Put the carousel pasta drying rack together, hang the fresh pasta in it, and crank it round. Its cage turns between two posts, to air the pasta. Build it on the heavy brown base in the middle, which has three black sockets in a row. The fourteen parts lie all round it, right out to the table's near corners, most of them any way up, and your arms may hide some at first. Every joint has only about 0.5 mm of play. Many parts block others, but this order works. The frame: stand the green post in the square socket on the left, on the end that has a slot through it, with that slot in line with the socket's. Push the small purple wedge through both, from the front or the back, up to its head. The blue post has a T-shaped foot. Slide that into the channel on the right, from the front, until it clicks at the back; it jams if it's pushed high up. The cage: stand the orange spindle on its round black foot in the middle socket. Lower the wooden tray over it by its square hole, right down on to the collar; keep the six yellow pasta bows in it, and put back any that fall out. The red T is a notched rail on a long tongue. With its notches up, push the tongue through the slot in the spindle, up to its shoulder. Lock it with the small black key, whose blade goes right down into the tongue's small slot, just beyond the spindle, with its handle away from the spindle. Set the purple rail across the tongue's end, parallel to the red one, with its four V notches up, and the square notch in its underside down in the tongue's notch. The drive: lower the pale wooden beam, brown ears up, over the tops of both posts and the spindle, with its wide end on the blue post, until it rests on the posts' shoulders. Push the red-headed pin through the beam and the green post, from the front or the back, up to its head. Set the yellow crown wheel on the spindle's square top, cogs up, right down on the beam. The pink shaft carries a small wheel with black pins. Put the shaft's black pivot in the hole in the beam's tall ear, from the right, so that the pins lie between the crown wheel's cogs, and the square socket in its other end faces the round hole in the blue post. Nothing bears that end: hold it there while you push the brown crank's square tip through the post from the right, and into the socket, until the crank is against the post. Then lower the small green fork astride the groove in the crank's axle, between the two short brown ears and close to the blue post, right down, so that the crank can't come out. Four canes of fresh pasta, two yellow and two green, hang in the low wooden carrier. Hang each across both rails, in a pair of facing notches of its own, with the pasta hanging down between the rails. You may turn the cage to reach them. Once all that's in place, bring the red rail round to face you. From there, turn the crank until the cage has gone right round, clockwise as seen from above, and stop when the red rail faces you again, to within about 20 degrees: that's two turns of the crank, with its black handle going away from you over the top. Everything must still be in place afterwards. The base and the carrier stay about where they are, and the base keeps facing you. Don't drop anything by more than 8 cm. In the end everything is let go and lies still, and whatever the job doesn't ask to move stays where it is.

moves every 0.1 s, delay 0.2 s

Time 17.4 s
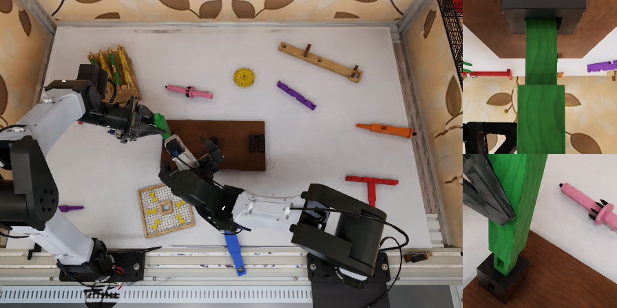C571 R471686319460539583584481550103 L461681331585552498502500600020

L500503501
L500502501
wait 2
L500498500
L500497499
L500497499
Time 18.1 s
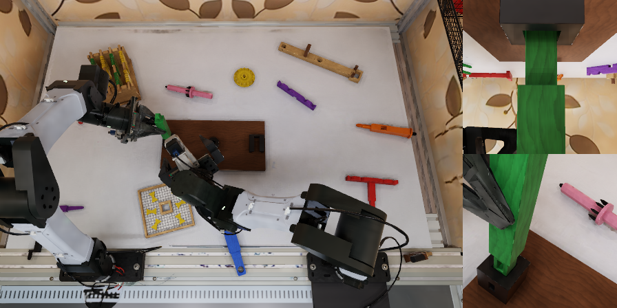C571 R471686319460539583584481550103 L460683331585552498502501600020

L500497499
L500501500
L500504500
L500508500
L499511500
L499511500
L499512500
L500513500
L500512500
L500512500
L499511499500500501490
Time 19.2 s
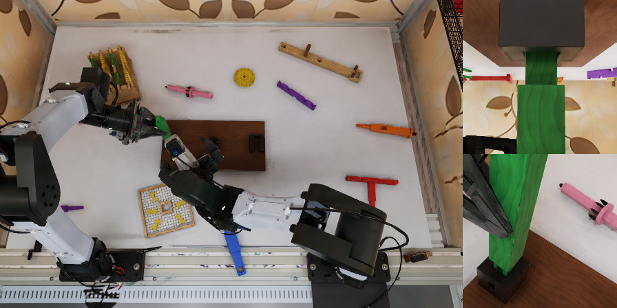C571 R470686319460539583584481550103 L460686331585552498502501600020

L499510499
L499510499
L499509499
L499508499
L499507499
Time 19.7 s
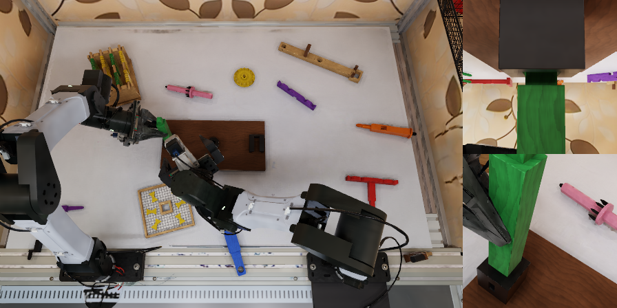C571 R470686319460539583584481550103 L460687331585552498502500600020

L499506499
L499506499
L499504499
L499503499
L499502499
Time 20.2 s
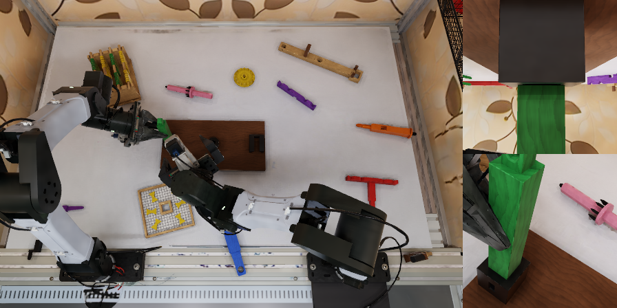C571 R470686319460539583584481550103 L460688331585552498502500600020

L500502499
L500502499
L500502499
L499502499
L499502499
L499502499
L500502499
L500502499
R489501492499495500460 L500502499499500501514
R478503484498489500460 L499502500499499501512
R466504476497484500460 L499502500499499501510
R459504473496480500463 L501496502
R460501476497482501473 L502491505
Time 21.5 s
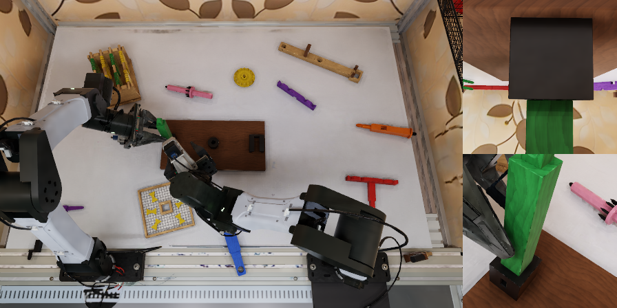C571 R467687315454541579581482556055 L460691330584554497502503600031

R459500477497481501491 L496487505502500497500
R457502476497481500500 L490482505503500497500
R459503477497481500500 L487479505503500497500
R458504475496480500500 L482478502502501497500
R458506475496480499500 L479477499501501497500
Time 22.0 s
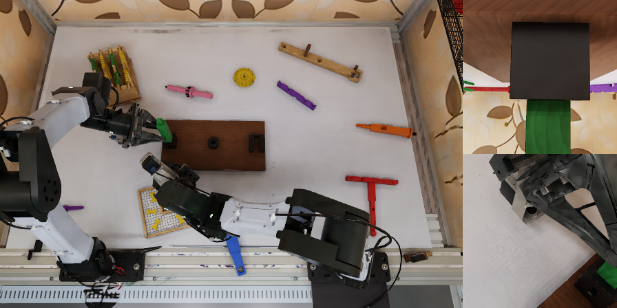C571 R452689307438544565566485574028 L457689332584554498502501600031

R461506477496481499500 L480478498501502497500
R460507476496480499500 L482482495502504499500
R459509475496479498500 L486485493503507501500
R462508477496480499500 L489488492504507502500
R461509478496479498500 L492491491507510505500
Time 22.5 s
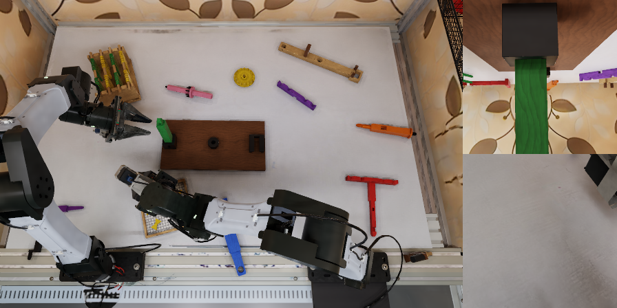C571 R437691299425546547548489587028 L449683332584554499503497600031

R460510478496477498500 L494493490510512508500
R467508483497481498500 L496493492510511507500
R469510483496480498500 L496492493512512508500
R472511484496481498500 L496489494513512508500
R472511486496481498500 L497487495514512508500
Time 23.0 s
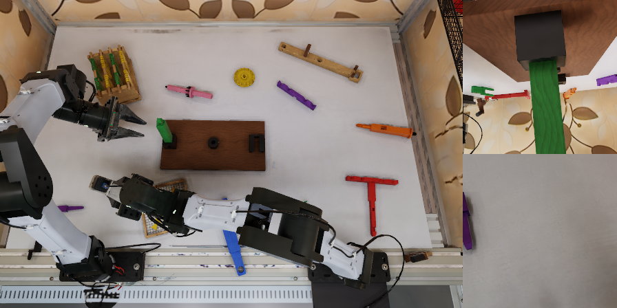C571 R423694292416548527527493596028 L447683330580560495514490599031

R476511487497482498500 L498485495514512508500
R482510490497484498500 L498485495513511507500
R486508494497487498500 L498486495512510507500
R489507497497489498500 L498487496511508506500
R491507497498490498500 L498487497510507505500
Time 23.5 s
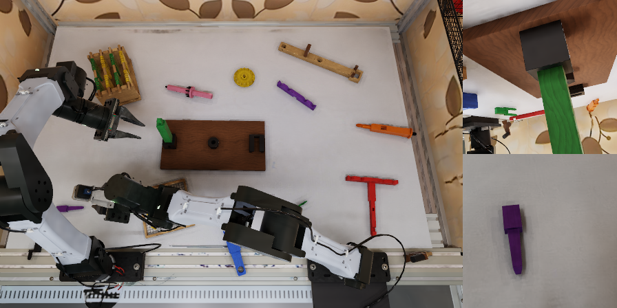C571 R413698287413548508507497600028 L445682329573568493527480594031

R493506498498492498500 L499488497508506503500
R494506498498493498500 L499489497508506503500
R494506499498493498500 L500489497508506504500
R493506500498493499500 L500488497509507504500
R495506501498494499500 L500488497509506504500
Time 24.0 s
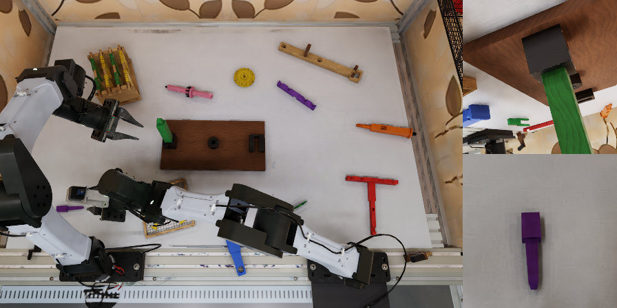C571 R410699285413549499498498600028 L444682328569572493533476591031

R498505501499495499500 L500488498507505502500
R500504501499497498500 L500489498506504501500
R500502502 L501490498505503501500
R499501503 L501490498504502501500
R499501503 L501490498504502501500
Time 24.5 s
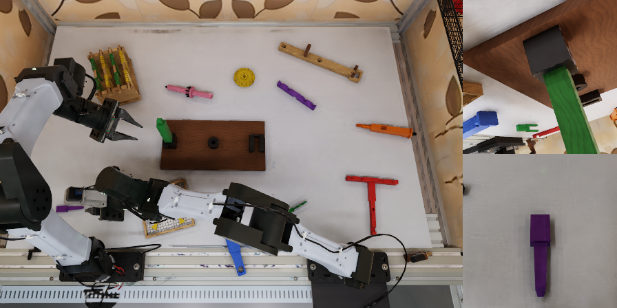C571 R409700285413550495494499600028 L444681328567574494537473589031

R500502503 L501491499503502500500
R501502502 L501494499
R501502501 L501497500
hold
hold
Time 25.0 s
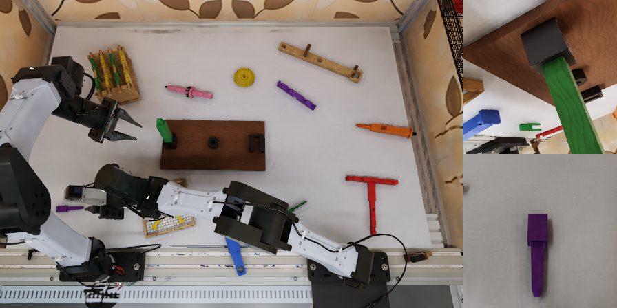C571 R409700286414550494493500600028 L444679327567574495539471587031

hold
hold
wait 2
R490504497
R480509495
R474514495
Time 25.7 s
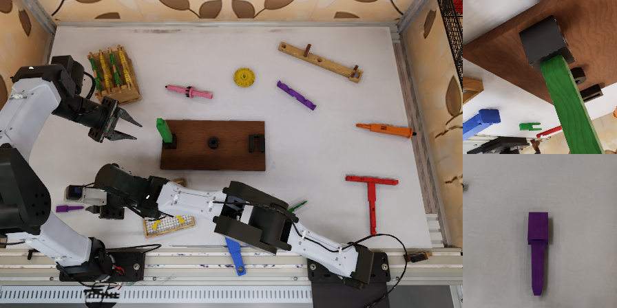C571 R408700286414550494493500600028 L444679328567574495540471587031

R477518493
R484517491
R487514492
R489510495
R490508497
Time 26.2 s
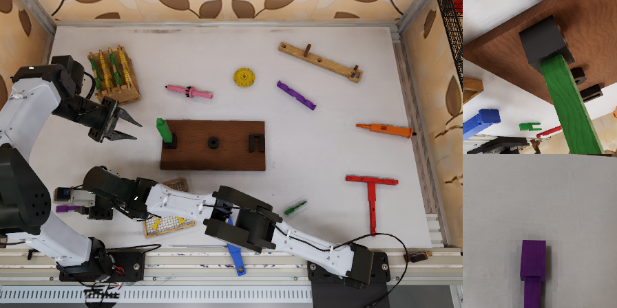C571 R399705285413549493491499600028 L444679328567574495540471587031

R492509497
R494510496
R493509495
R495508494
R494507494
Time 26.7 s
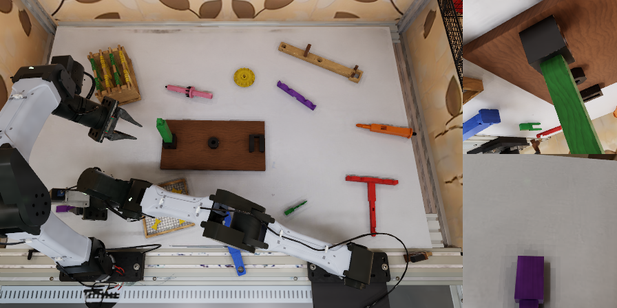C571 R395707286413549494492498600028 L444679328567574495540471587031

R495508494
R496506495
R499506496
R500505496
R499503496
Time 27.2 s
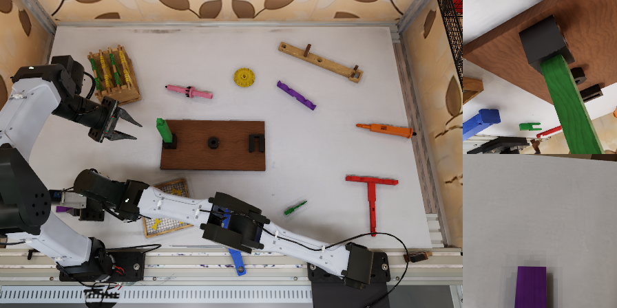C571 R393708285413549493492499600028 L444679328567574495540471587031

R499503496
R499503496
R500502497
R500502499
hold
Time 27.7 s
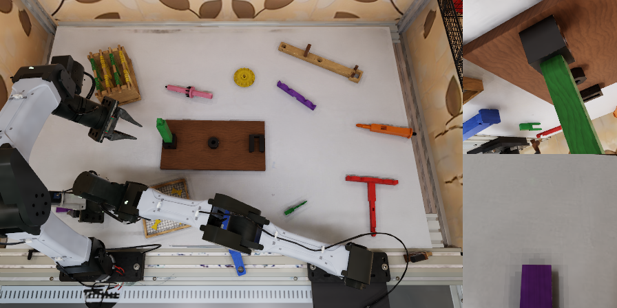C571 R393709284414550494493499600028 L444679328567574495540471587031

R501501501
hold
hold
hold
R500500501500500501472
R500501501500500501472
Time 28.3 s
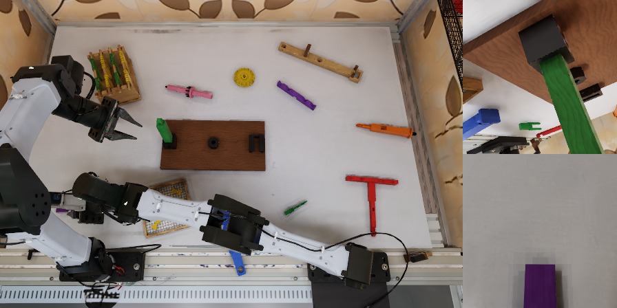C571 R393709284414550494493500600028 L444679328567574495539471587031

R500501501500500500489
R501500501500500500491
R501501501500500500491
R501500501500500500491
hold
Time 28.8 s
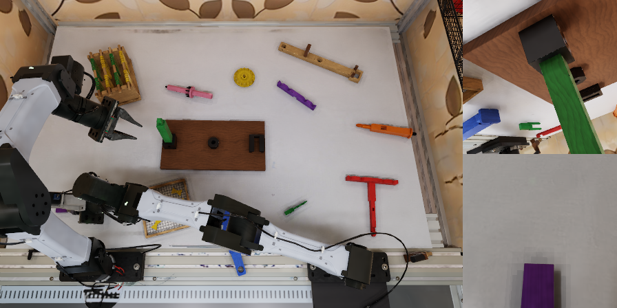C571 R393709284413550494493499600009 L444679328567574495539471587031

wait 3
R501491500
R501482502500500500491
R505473505502499501491
R509465507503498503491
R515461511506496506491
R517457515510494510491
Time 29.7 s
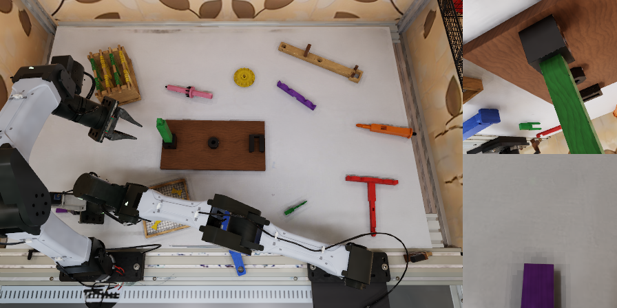C571 R394709284414551494493500600009 L444679328567574495539471587031

R519453517514492515491
R520447517516490518491
R522442515519488521491
R523436513521486524491
R513436510519488523491
